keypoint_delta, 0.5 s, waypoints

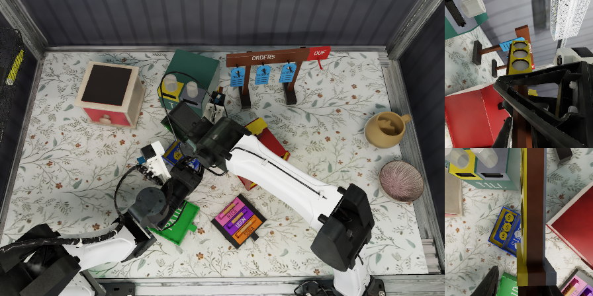R -40 755 342, -11 88 47, 96 22 -19, 38. L -41 747 305, 54 4 84, 23 -97 -11, 18. Camera 928, 1 92 40, 100 -1 0

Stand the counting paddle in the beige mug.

R500508501501504495510502493 L500499499495511502502485499
